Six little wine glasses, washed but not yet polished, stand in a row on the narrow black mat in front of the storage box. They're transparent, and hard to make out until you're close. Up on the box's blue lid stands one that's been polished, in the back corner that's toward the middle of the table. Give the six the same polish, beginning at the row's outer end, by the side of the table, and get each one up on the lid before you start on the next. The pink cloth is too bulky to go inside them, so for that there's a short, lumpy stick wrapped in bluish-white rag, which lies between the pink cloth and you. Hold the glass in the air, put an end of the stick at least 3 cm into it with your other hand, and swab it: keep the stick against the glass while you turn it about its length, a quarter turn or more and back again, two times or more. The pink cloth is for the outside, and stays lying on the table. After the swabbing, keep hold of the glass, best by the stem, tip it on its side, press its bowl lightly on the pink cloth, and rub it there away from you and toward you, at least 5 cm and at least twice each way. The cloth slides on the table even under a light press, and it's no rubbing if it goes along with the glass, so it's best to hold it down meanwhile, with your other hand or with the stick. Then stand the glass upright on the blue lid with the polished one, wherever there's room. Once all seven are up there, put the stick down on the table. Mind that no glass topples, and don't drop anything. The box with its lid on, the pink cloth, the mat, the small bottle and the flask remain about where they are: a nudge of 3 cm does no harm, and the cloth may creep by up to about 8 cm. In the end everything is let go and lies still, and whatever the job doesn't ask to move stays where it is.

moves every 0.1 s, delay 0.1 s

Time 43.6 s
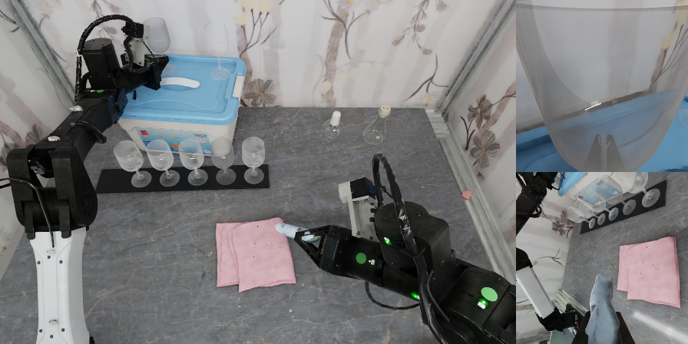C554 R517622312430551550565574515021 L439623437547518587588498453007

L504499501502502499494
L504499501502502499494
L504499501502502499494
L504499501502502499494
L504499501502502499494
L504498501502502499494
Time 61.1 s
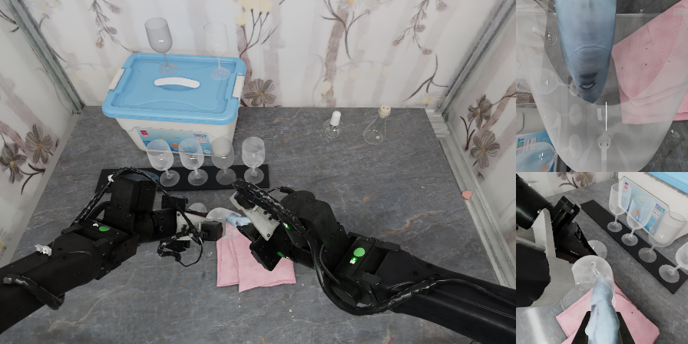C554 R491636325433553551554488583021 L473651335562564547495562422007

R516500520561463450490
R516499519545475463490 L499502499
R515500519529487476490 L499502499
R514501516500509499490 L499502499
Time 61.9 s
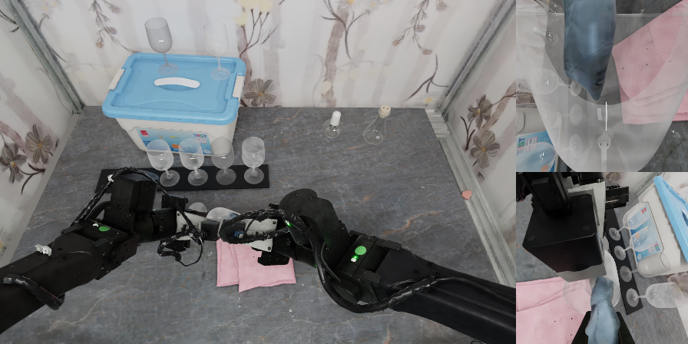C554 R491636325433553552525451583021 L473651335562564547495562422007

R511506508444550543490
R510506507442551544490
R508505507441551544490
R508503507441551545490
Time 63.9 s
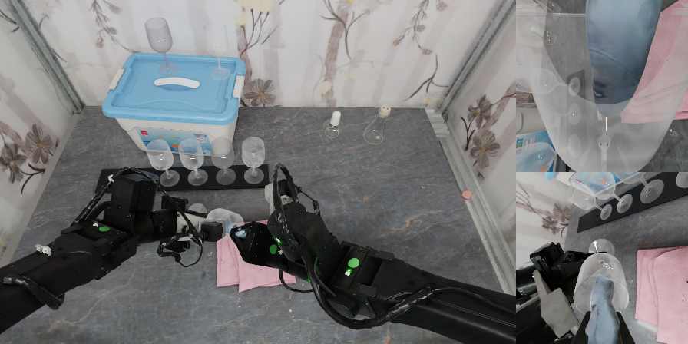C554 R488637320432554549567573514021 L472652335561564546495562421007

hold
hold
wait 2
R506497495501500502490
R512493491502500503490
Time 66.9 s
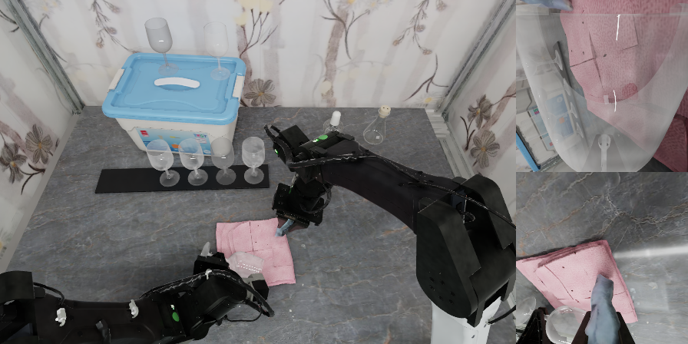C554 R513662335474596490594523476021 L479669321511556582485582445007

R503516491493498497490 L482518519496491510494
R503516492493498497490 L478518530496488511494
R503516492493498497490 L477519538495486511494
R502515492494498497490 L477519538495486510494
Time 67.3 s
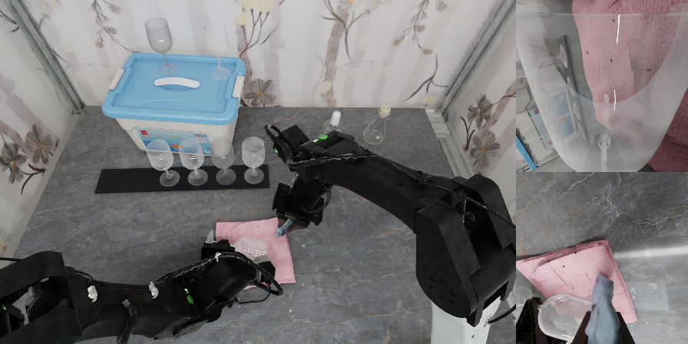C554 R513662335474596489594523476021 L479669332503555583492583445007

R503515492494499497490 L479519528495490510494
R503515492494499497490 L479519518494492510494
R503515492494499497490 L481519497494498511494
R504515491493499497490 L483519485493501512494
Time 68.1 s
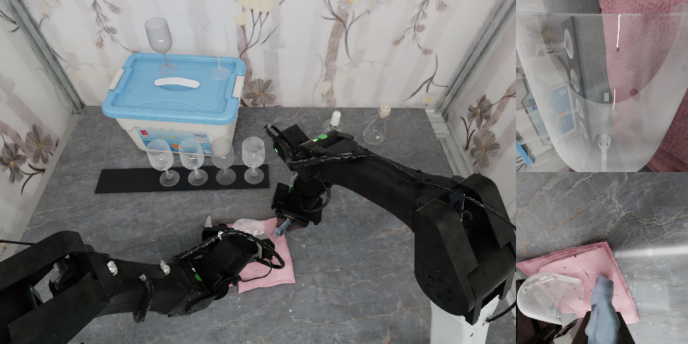C554 R512662335472595488594525477021 L478669333501554584494584446007

R506514493495499495490 L485519451493513514494
R506514493495499495490 L484518462494510513494
R506514493495500495490 L482518482494504512494
R506514493495500495490 L481519495494500512494
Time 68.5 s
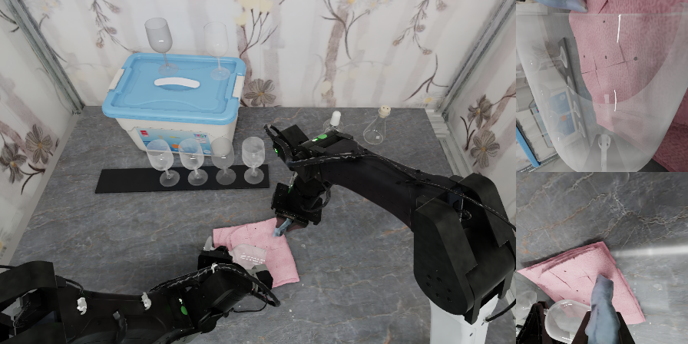C554 R512662335472595488594525477021 L479669323509554583487584447007

R506514493495500495490 L480519513494494512494
R506514493495500495490 L480518526494490511494
R506514493495500495490 L480519536494488511494
R506514493495500495490 L480518537495488510494
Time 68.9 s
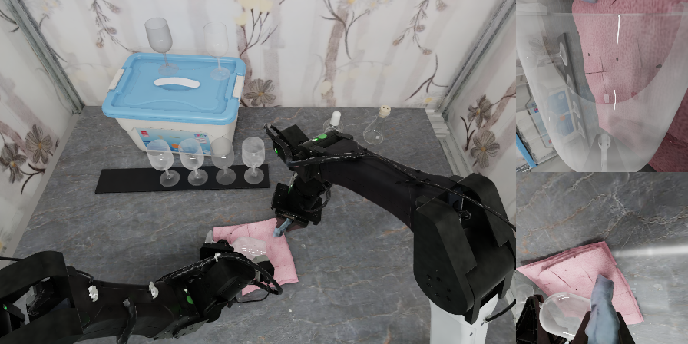C554 R512662335472595488594525477021 L479669332502555583493583445007

R506514493495500495490 L480519528495490510494
R506514493495500495490 L481519518494493510494
R506514493495500495490 L481519499493498511494
R507514492495500495490 L482519485493501512494
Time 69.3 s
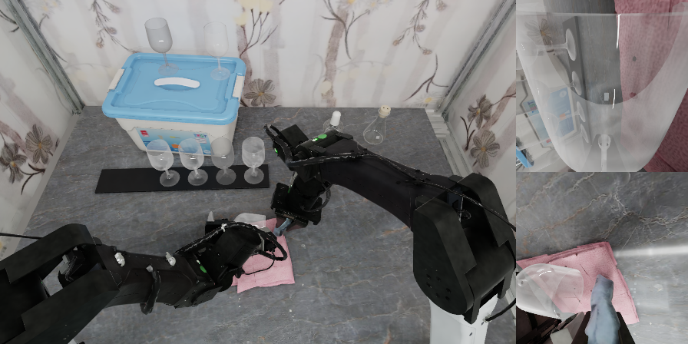C554 R512662335472595488594525477021 L479669342496554584499584446007

R507514492495500495490 L483519466492506513494
R507514492495500495490 L483519451492510514494
R507514492495500495490 L483519441492513515494
R507514493495500495490 L485518441493515514494
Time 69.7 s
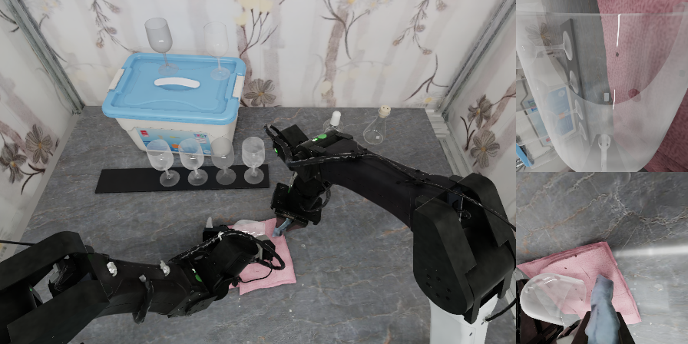C554 R512662335472595488594525477021 L478669335500555584495584445007

R507514493496500494490 L484518452493513514494
R507514493496500495490 L483518462494510514494
R507514493496500495490 L483507476497506509494
R507514493496500494490 L483497483499504505494
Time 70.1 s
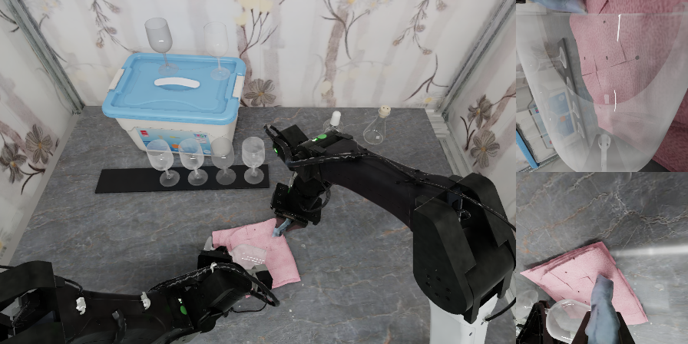C554 R512662335471595487594525477021 L479669323509555583488583446007

R507514493496500494490 L483485488501502501494
R507514493496500495490 L488473493504501496494
R507514493496500495490 L493478496504501496494
R507514493496500494490 L493491497
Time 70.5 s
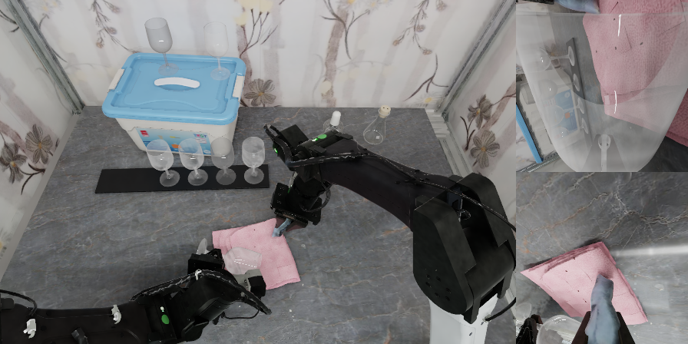C554 R512662335471595488594525477021 L477661321515551585493586450007

R507514493496500494490 L492504496500500505494
R507514493496500495490 L492507496499500506494
R507514493496500495490 L492506497499500505494
R507514493496500494490 L492506498500500505494
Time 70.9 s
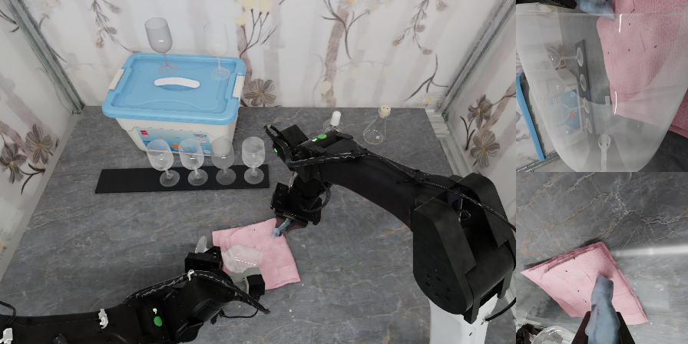C554 R512662335471595488594525477021 L477660320516551584493586449007

R507514493496500494490 L493505498500500504494
R507514493496500495490 L495503499500500503494
R507514493496500495490 L497500500
R507514493496500494490 L498499501
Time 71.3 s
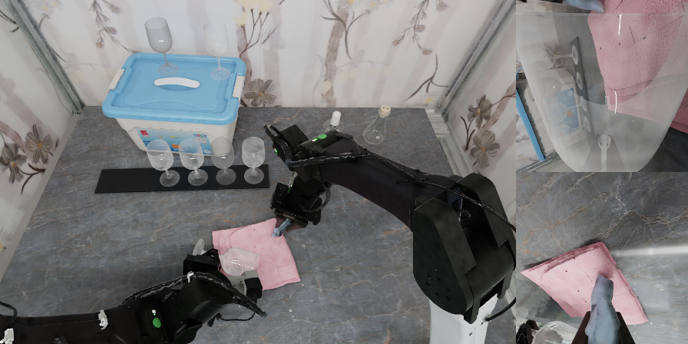C554 R512662335471595488594525477021 L475662319515552584489585449007

R507514493496500494490 L499498501
R507514493496500495490 L499498501
R507514493496500494490
R507514493496500494490
R507514493496500495490
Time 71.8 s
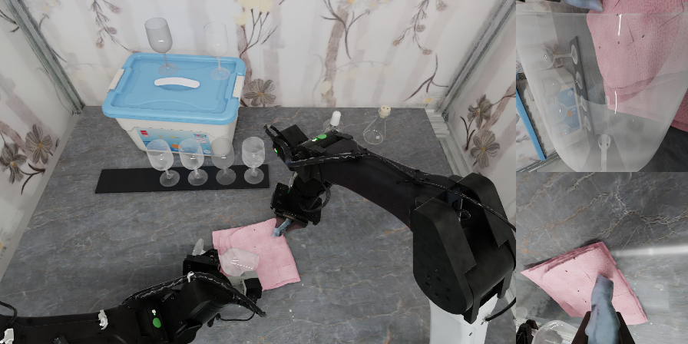C554 R512662335471595488594525477021 L475662319514552584489585449007

R508509492497500495490 L497494502501499498494
R508503492498500496490 L495490503501498496494
R509489490501500498490 L487480508501496491494
R510474488505500501490 L480473512501495487494
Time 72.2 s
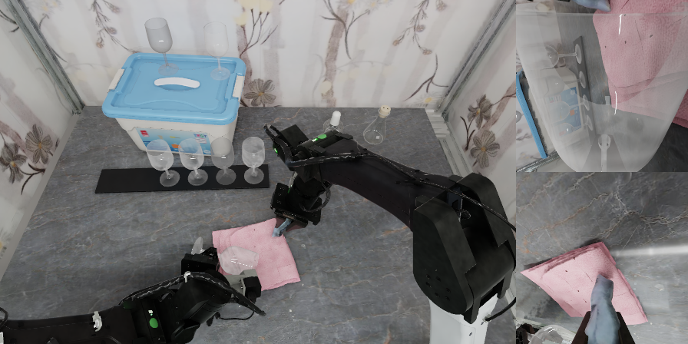C554 R512662335471595488594525477021 L474658320514550585493587451007

R511458486509500504490 L471463519501492479494
R509443488514500507490 L468457522501492473494
R504436487520500513490 L464453528501490465494
R503439482524500517490 L465452532502490459494
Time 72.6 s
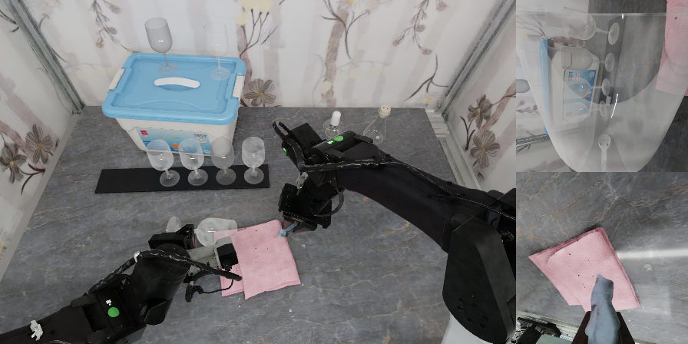C554 R515651331467594497593531480021 L460643329512541591523587458007

R501448476527501520490 L467450536503490453494
R496453475530501523490 L472442539505491449494
R492453478533501526490 L475435544507492446494
R491450482535502528490 L477429549510492444494
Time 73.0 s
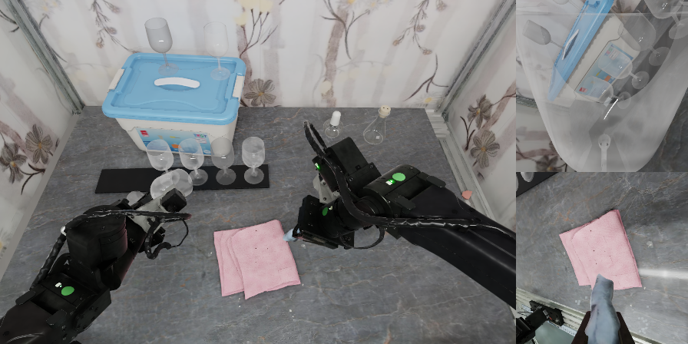C554 R519640318452586519586550491021 L442629342506533594566569471007

R490448486534502529490 L479436560510493448494
R490447489533503528490 L480443570511494451494
R490453495527503523490 L485454580511496460494
R491459499521503519490 L488461586511498466494
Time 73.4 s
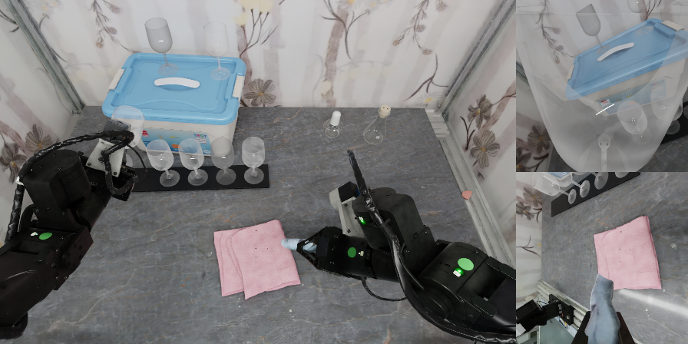C554 R518632311437567539574566507021 L432617360503528596591538486007

R492467505514503514490 L493468591511500475494
R494475506509502510490 L495473593511501480494
R495479506507502508490 L495477594511501485494
R496481504506501507490 L494480593510501487494
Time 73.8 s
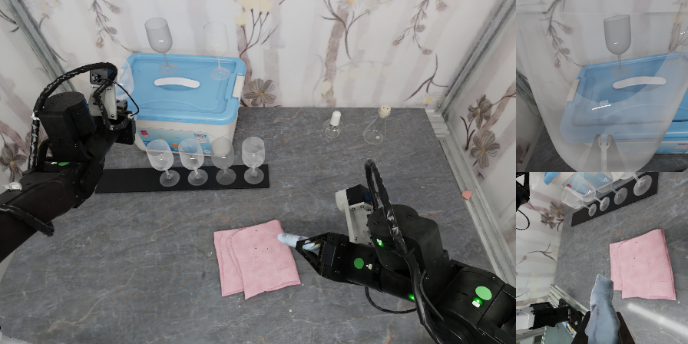C554 R517627310432557546569571513021 L426614393502524597599515494007

R496483503505501506490 L492483588509501488494
R496483502505501506490 L492485583508501489494
R497485502504501505490 L493494574505501490494
R498488501503500504490 L494502568503501491494
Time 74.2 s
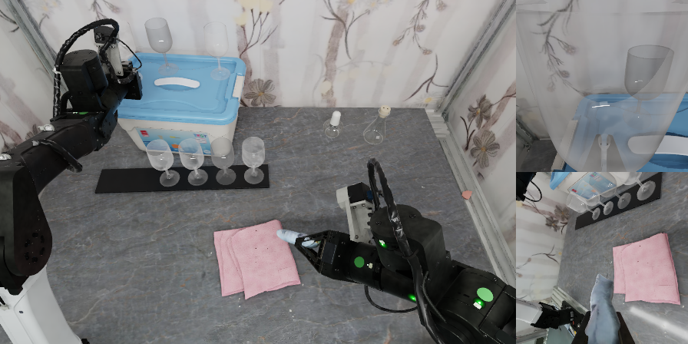C554 R517624311431553549566573515021 L423610421500516599600506499007

R499494501 L497517555501502493494
R499497501 L498529545499502494494
L499532529498503496494
L501527520499503497494
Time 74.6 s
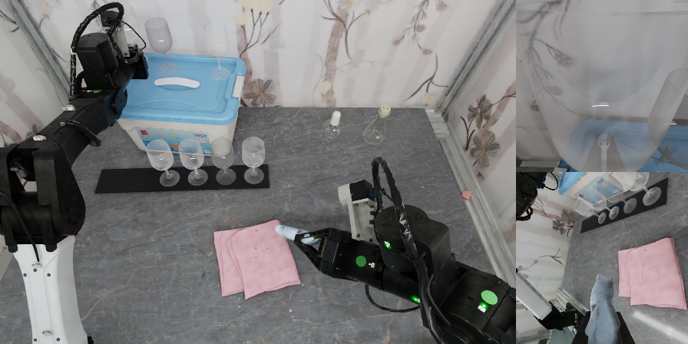C554 R516623311430551550565574516021 L422617437500516599600502500007

L501518510500503497494
L501509507503503498494
L502502505504503498494
L502501505504503498494
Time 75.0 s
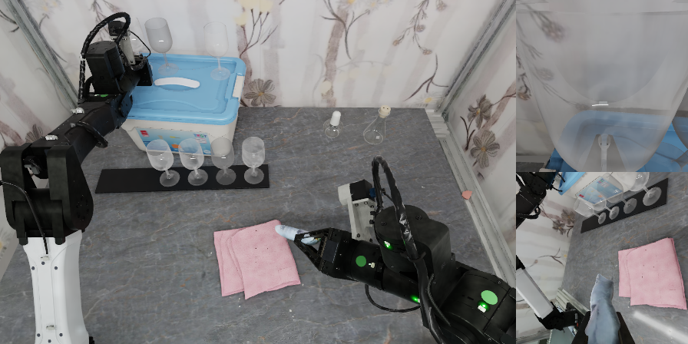C554 R516623311430551550565574516021 L422622438500518598600501500007

L502501505504503498494
L502502505503503499494
L502502505503503499494
L502502505503503499494
L501502504503503499494
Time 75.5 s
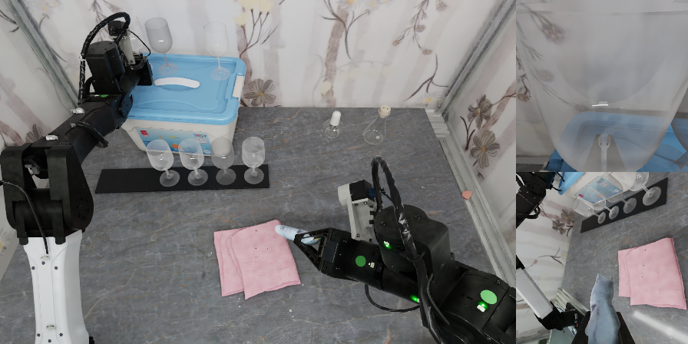C554 R516623311430551550565574516021 L422622438500518598600500500007

L501500503502502499494
L501499502
hold
hold
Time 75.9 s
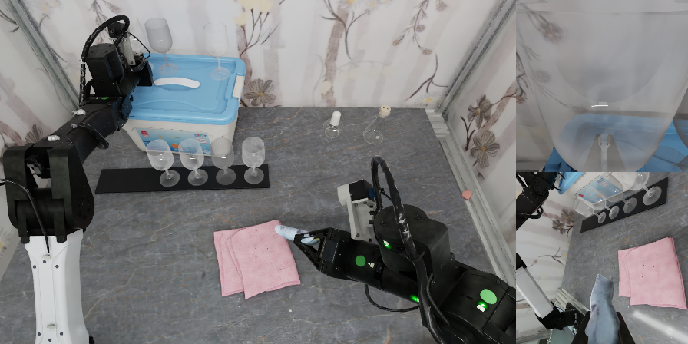C554 R516623311430551549565574516021 L422622439502515599600499498007

hold
hold
hold
hold
hold
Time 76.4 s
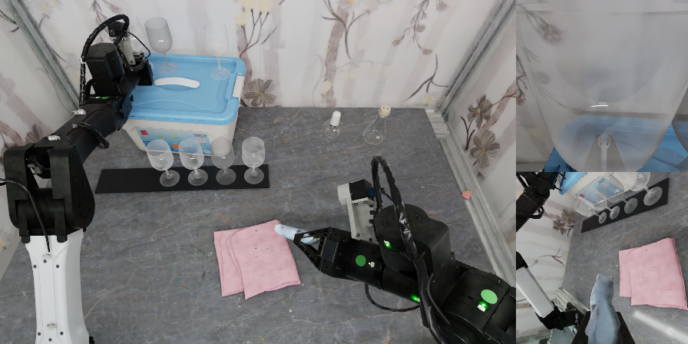C554 R516623311430551549565574516021 L422622439503515599600499497007

hold
hold
hold
hold
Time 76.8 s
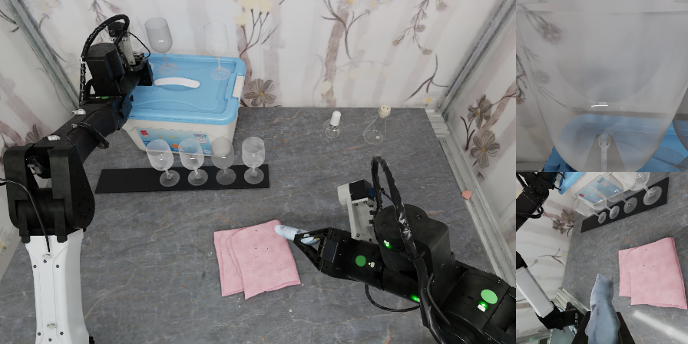C554 R516623311430551549565574516021 L422622439503516599600499497007

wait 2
L500503500
L500506500
L500506500501500500527
L500506500501500500527
L500507500500500500520
L500509499
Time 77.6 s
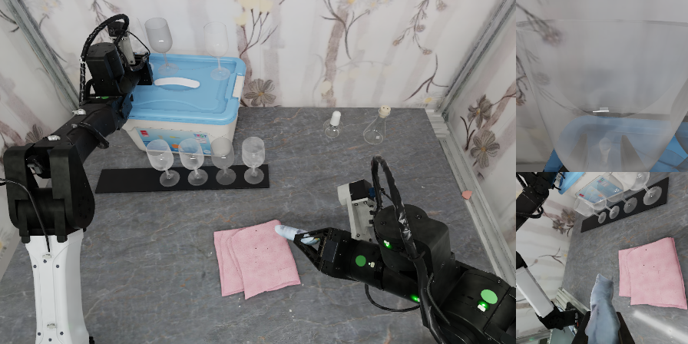C554 R516623311430551549565574516021 L422622439503514599600499497032

L500510499
L500509499
L500506499
L500500500
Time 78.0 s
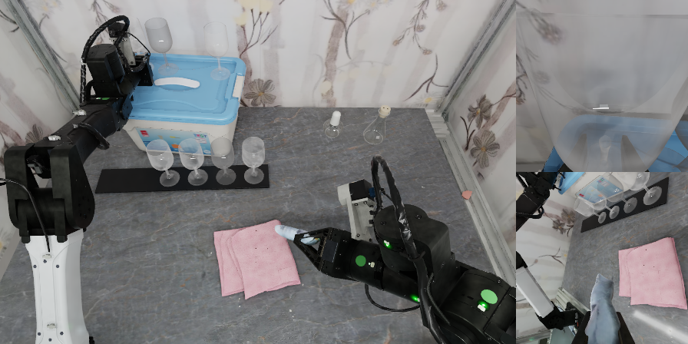C554 R516623311430551549565574516021 L422623439503515599600499497032

L500497495
L500495489
L499491475
L499478463
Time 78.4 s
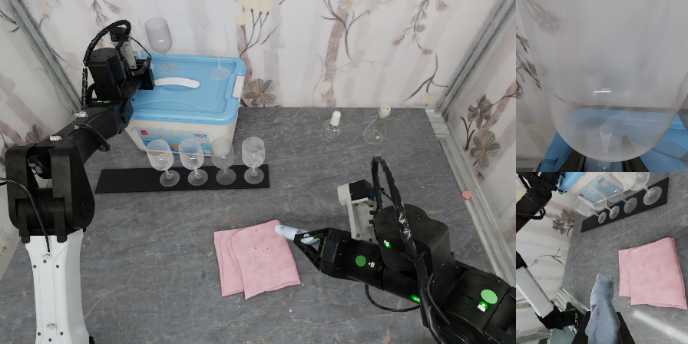C554 R516623311430551549565574516021 L422625438503516599600499497032

L498471447
L497462438
L498453424504501500500
L498446416506502500500
